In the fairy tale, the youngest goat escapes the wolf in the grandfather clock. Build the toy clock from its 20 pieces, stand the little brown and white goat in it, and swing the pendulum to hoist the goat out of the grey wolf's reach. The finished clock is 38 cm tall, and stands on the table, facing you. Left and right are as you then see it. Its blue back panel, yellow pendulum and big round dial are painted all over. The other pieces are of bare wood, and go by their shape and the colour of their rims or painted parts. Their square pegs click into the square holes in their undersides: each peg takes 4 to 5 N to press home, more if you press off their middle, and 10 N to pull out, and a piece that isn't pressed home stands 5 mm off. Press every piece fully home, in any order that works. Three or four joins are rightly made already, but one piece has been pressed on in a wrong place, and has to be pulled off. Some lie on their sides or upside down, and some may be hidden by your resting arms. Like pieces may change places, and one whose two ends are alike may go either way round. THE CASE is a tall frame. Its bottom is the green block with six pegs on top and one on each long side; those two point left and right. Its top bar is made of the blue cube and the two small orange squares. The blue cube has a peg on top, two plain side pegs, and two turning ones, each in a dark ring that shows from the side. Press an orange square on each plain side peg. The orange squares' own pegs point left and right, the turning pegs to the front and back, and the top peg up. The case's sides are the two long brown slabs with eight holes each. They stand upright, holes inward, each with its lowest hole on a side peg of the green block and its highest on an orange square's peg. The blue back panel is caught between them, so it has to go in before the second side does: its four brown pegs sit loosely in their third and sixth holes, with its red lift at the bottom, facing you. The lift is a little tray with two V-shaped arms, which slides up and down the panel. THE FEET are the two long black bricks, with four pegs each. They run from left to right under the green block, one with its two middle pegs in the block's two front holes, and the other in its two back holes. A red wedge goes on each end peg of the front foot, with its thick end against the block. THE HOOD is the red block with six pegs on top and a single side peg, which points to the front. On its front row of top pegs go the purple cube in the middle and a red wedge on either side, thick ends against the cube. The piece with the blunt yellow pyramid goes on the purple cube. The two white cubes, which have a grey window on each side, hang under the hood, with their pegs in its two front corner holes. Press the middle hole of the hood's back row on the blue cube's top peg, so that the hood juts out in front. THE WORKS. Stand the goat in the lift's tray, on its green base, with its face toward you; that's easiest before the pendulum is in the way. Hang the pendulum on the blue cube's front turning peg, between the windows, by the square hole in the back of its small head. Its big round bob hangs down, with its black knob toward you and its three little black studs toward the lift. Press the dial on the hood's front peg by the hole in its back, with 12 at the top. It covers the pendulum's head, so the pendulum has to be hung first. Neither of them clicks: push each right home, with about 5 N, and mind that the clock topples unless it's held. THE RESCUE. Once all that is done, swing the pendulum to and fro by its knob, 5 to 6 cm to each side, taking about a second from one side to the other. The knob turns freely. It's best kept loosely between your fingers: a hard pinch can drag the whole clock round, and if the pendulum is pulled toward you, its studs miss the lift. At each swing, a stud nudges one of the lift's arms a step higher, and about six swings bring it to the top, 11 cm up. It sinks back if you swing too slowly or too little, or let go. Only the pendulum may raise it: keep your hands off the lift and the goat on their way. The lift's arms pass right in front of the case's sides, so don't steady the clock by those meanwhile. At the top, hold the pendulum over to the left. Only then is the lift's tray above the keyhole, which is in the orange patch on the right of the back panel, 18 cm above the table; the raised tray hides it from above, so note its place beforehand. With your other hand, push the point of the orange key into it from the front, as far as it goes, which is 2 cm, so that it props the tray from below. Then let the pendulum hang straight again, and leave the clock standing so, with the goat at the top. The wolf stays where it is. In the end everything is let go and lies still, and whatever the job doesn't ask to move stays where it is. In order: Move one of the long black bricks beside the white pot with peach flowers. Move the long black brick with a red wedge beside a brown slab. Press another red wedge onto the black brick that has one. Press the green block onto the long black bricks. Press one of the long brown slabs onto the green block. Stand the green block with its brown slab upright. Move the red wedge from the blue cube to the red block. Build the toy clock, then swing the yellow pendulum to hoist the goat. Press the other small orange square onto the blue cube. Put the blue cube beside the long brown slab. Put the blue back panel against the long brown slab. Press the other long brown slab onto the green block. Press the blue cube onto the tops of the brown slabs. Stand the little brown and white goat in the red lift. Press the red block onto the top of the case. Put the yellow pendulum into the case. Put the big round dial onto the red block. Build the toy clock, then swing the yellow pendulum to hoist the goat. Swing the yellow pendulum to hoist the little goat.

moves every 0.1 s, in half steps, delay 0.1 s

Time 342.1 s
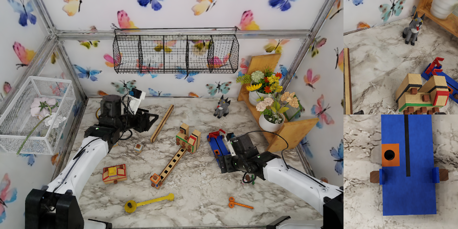C550 R561701354491586551598499519085 L480651379567538563574473438054

L501468504511502498500
L500470503511502498500
L500474503511502498500
L500474503510502499500
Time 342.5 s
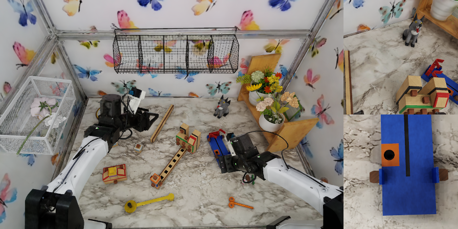C550 R562701354491586551598499519085 L480650379567538564574473438054

L500474503509502498500
L500476503509502498500
L501476501509502498500
L501476501509502498500
L500476503509502498500
L500476503509502498500
L501476501509502498500
L501476501509502498500
L500476503509502498500
R501508504 L500476503509502498500
R501516510 L500476503509502498500
R498530515 L500476503509502498500
R493542519499496499500 L500476503509502498500
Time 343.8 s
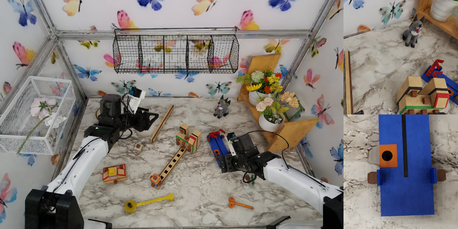C550 R562701355492586551598499518085 L480650379567537564574474438054

R489554521 L501478501509502498500
R490556519 L500482500507502499500
R490558519500494500500 L500488500
R492558518500494500500 L499490499
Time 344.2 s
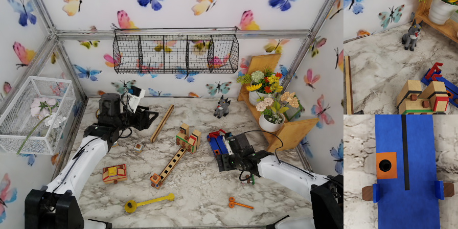C550 R561706358492586550599499517085 L480648380568535564573475437054

R492554518500494500500 L500492497
R491548514500494500500 L500492497
R491540508500492500500 L500494497
R493534504500492500500 L500494497
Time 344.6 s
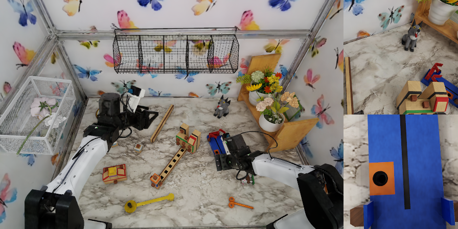C550 R560712362493586551599499517085 L480648380568535564573475436054

R496530498497494500500 L500494497
R496528493497494500500 L500494497
R502526493496494498500 L500494497
R507524496496494498500 L500494497
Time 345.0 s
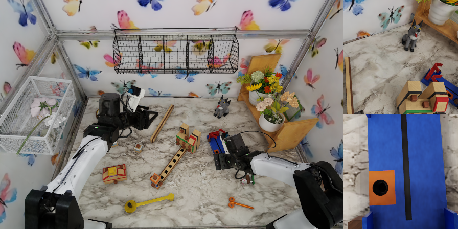C550 R560712363492585552599499517085 L480648380568535564573475436054

R507526493494494500500 L500494497
R503524492494494500500 L500494497
R496524490494492500500 L499494499
R496524490494492500500 L500498500
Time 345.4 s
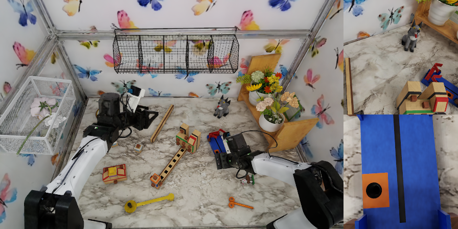C550 R561713364493585552599499516085 L480648379568534564573476436054

R496524490494492500500
R496524490494494500500
R496524490496494498500
R496524490496494498500
R496524490494494500500
R496524490494494500500
R495524488494494500500
R496524490494494500500
R496524490494494500500
R497532484493490498500
R497538481492488500500
R498542480492486500500
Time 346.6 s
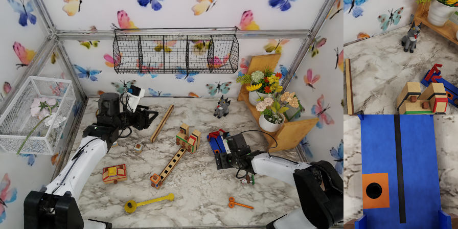C550 R561713364492585552598498517085 L480647379568534565573476436054

R498540480492488500500
R495534483493490498500
R496518490497494500500
R498506494499498501500
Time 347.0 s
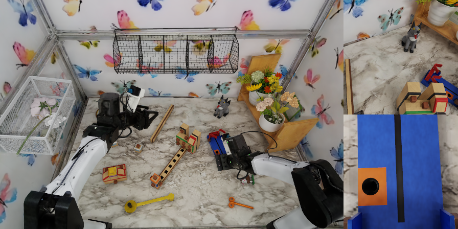C550 R562715364492586551598498519085 L480647379568534565573476436054

R498506494
R498508494
R496508493
R496508493
R496508493
R496508493
R496508493
R498508494
R498508494
R498508494
R498508494
R498506494
R498508494
R499506496
R499506496
R499506496
R499506496
R499506496
R499506496
R500504497
hold
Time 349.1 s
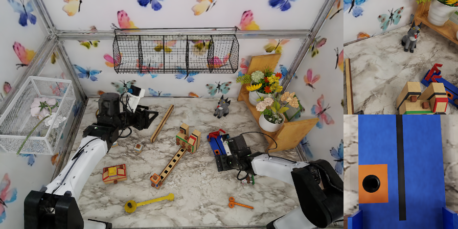C550 R562715363491586551598499520085 L480647379568534565573476436054

hold
hold
R500500500500498497462
R500500500500498497462
R500502500500498497480
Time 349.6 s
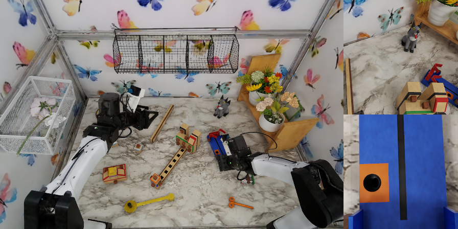C550 R562715363491586550598499520066 L480647379568534565573476436054

R500502500499500499484
R500502500499500499484
R501500501499500499484
R500502500
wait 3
R503490497
R506480492495500497490
R503456495
R499434496497498500490
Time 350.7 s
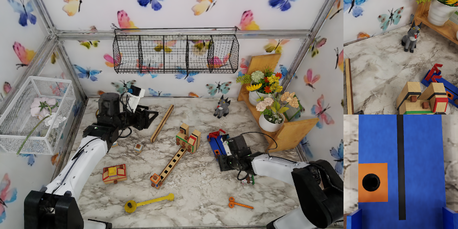C550 R562715362491587549598498520064 L480647379568534565573476436054

R480394529515506511490
R461366559530514524490
R446356569539528541490
R438360566539536553490
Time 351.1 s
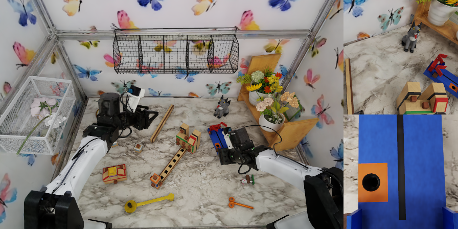C550 R560702366489583554598502517064 L480647379568534565573476436054

R434362556539540565490
R434352558541542573490
R423332558547538586490
R415312555554534594490
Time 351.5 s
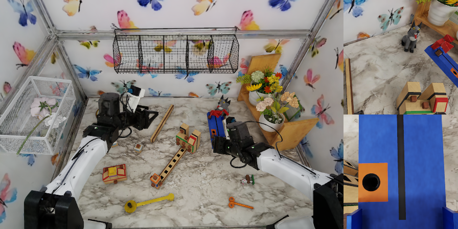C550 R551688372479571567596526503064 L480647379568534565573476436054

R382348514541518594490
R357392475529502592490
R349440436514484582490
R357470418504474571490
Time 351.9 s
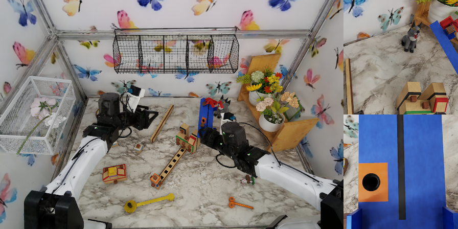C550 R532674370458549577579561504064 L480647379568534565573476436054

R369472413501468564490
R372468410501464561490
R382476404495462555490
R393484395490462549490
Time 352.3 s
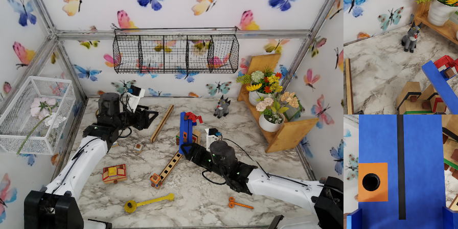C550 R512678354435539565560579512064 L480647379568534565573476436054

R415484404489466542490
R430482415491472535490
R451482442493482528490
R461486457495488521490
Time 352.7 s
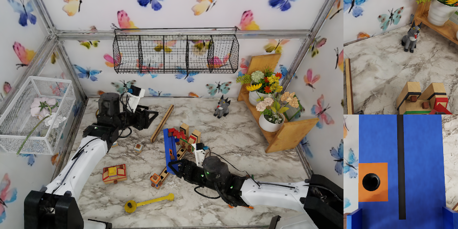C550 R499682338420535549547587514064 L480647379568534565573476436054

R476482479498494518490
R484478491502498514490
R490474498503498513490 L502512487482496500488
R490474501505498512490 L504526475464492502488
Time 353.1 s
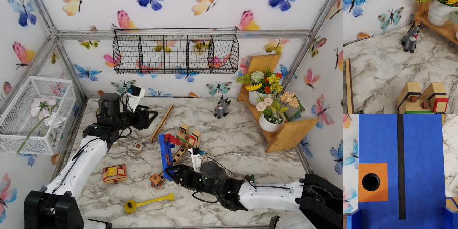C550 R497683334417534545543589512064 L480647379568534564573475436051

R494462505505498512490 L507546456440486505494
R499450511505500512490 L508568442422480508500
R499450511505500512490 L509582420407476513500
R498450510506500510490 L500590404400474520500
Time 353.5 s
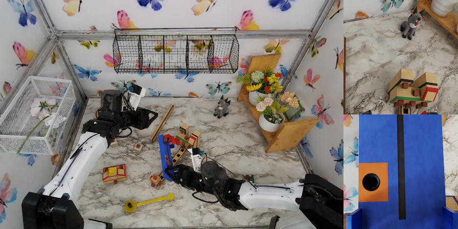C550 R497683334417534544543590512064 L481649376565548559576463447042

R494452508506500510490 L491580390402470523500
R491456508506500510490 L484568383406470527500
R491454508508500512490 L479552374412468530500
R490450509508500512490 L474540371417468533500
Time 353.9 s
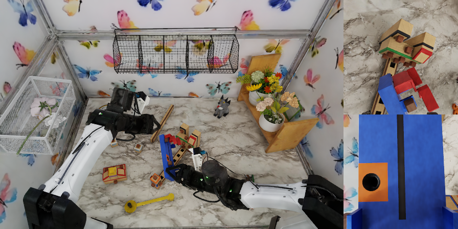C550 R498683334417535543544589511064 L483655364554573541584453473042

R490450509508500512490 L482518390432470529500
R490450509508500512490 L491500412446470524500
R491450508509500513490 L507502445464476516500
R491452508509500513490 L519512467472480511500
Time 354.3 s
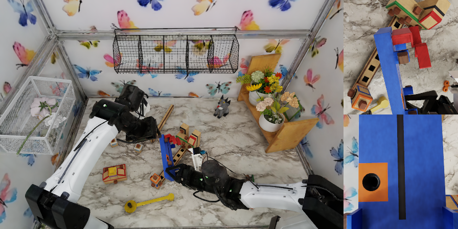C550 R497683334417535543544589511064 L484653352543586526590456495042

R491456508508500512490 L510542469474484513500
R491460508506500510490 L500560467474488513500
R493460507506500510490 L491554468479492513500
R493464507506500510490 L489544472485496510500
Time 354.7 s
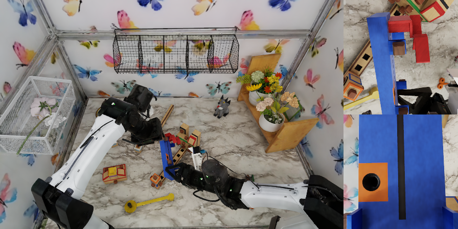C550 R497681334417534543543590512064 L487656350540589520591458505042

R494466505506500510490 L493524480491498508500
R494466505506500510490 L494518481495500507500
R494466505506500510490 L497512481495500507500
R494466505506502510490 L500508482494500508500
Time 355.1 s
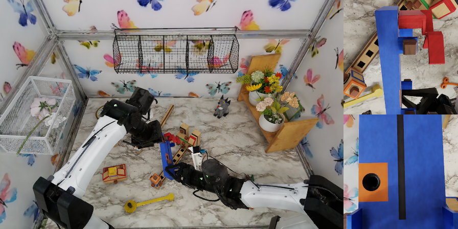C550 R497681334416534543542590512064 L487658349539590518591459507042

R494466505506502510490 L497506481493500507500
R494468505505502509490 L495506483493500507500
R494468505505500509490 L493510483493498507500
R494470505505500509490 L493514483492498509500
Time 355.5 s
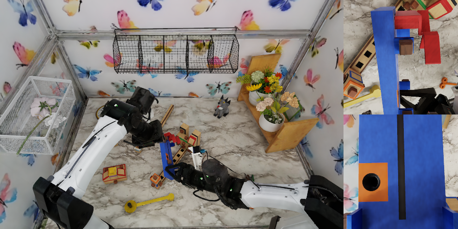C550 R497681334416533543542590512064 L487657349539590519591459506042

R494470505505502509490 L493514483492498509500
R494472505505502509490 L493514483492500509500
R494472505505502509490 L493514480493500507500
R494472505505500509490 L494514481493500507500
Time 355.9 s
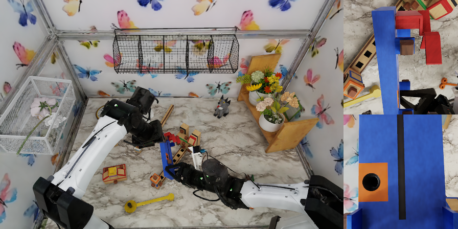C550 R497680334416533543542590512064 L487657349539590519591459507042

R494472505505500509490 L494514481493500507500
R494472505505502509490 L493514483492500509500
R494472505505502509490 L491514481492500509500
R494472505505502509490 L491514481494500508500
R494472505505502509490 L494514481493500507500
R494472505505500509490 L494514481493500507500
R494472505505500509490 L494514481493500507500
R496476504505500506490 L493514483492500509500
R497482503504500504490 L491514481492500509500
R497486503 L493514483494500508500
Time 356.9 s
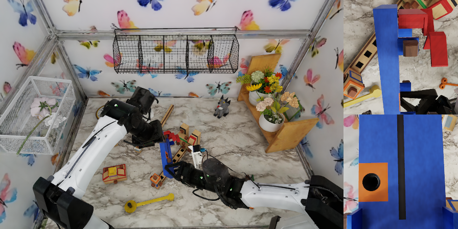C550 R497679335416531544540591513064 L487657349539590519591459507042

R497488503 L494514481493500507500
R497488503 L494514481493500507500
R497488503 L494514481493500507500
R497488503 L493514483492500509500
R499490501 L491514481492500509500
R499494501 L493512483493500507500
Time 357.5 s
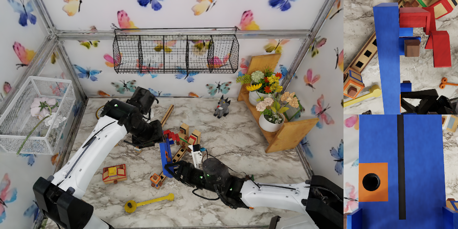C550 R496678335415530544539591514064 L487657349539590519591459507042

R500496500 L494512484493500507500
L492512485494500505500
L492512485494500505500
L494512487494500505500
L494512487494500505500
L492512485494500505500
L492512485494500505500
L492512485495500507500
L492512485495500507500
L494512487494500505500
L494522481494500505500
L494532476494500505500
L498544477497498505500
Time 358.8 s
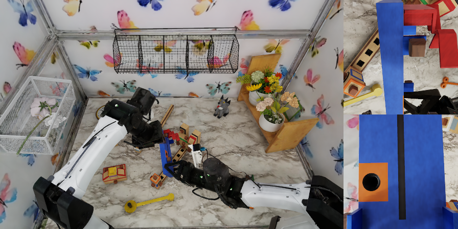C550 R496677335415529544539591514064 L487659348538591518591460507042

L505540479
L511536488
L512536495504496499500
L513544499
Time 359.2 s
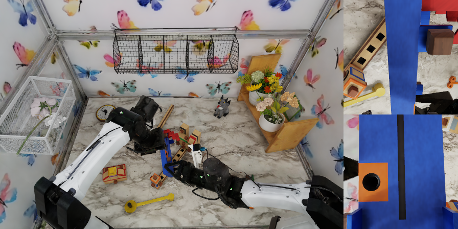C550 R496677335415529544539591514064 L489665346537591516592461508042

L514548501
L514542504
L512538505
L508532503
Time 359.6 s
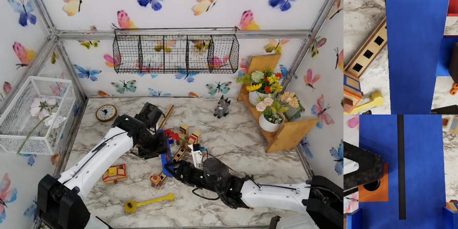C550 R496677335415529544539591514064 L491672347538591517591460509042

L507530499
L503524497
L500520494
L501510499497500505500
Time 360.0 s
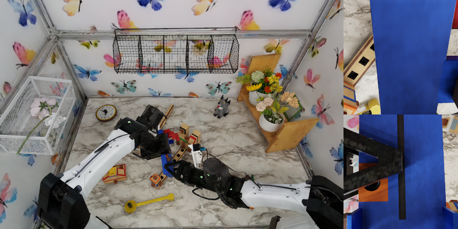C550 R496677335415529544539591514064 L492674348539590519591459508042

L505504503495500507500
L504502502495500507500
L501500499497500505500
L496504490497500505500
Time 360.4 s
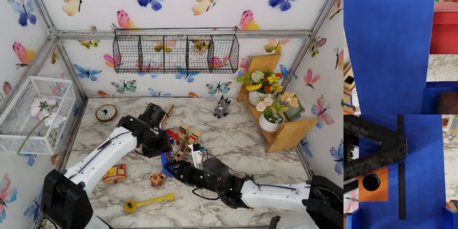C550 R496677335415529544539591514064 L494674350539590520591459508042

L495506488495500507500
L495506488497500505500
L495506488497500505500
L495506488497500505500
L495506488497500505500
L495506488497500505500
L495506488497500505500
L495506488497500505500
L494504490497500505500
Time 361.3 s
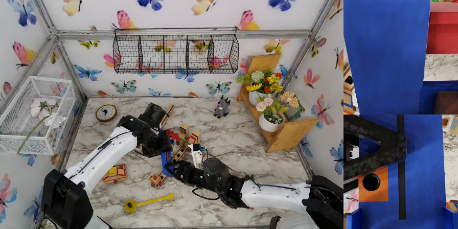C550 R496677335415529544539591514064 L494674350539590519591459508042

L496504493
L496502496
hold
hold
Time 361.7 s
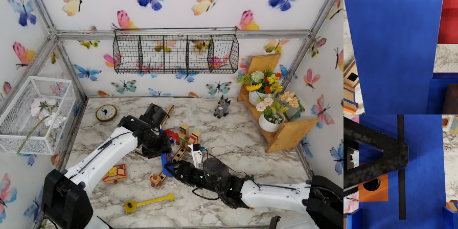C550 R496677335415529544539591514064 L493675349537591519592461509042

hold
L499500499500500500465
L499500499500500500465
L500500500500500500482
L499500499500500500488
